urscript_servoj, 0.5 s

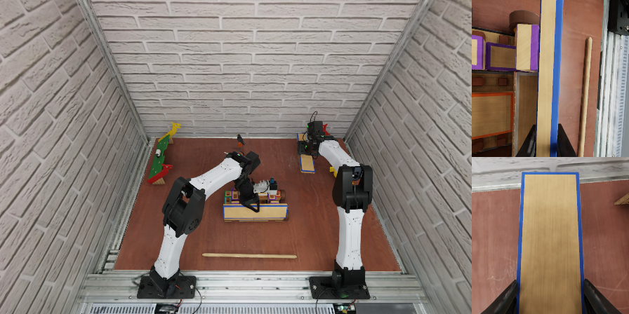R joints 3 134 114 -36 6 7, 591 -292 88, 56 -7 -83, -10 -99 1, 63. L joints -39 121 102 -71 32 45, 261 -18 117, -34 -42 -84, -92 -2 39, 16. Camera -118 65 903, 63 0 -78, 0 -100 0
servoj([0.0494, 2.3319, 1.9959, -0.6293, 0.0996, 0.1178]) # right
rq_move(82) # right
servoj([-0.6791, 2.1135, 1.7808, -1.2431, 0.5594, 0.7907]) # left
rq_move(212) # left

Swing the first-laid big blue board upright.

rq_move(193) # right
servoj([-0.7689, 1.8850, 1.4826, -0.9266, 0.3596, 0.7186]) # left
rq_move(255) # left
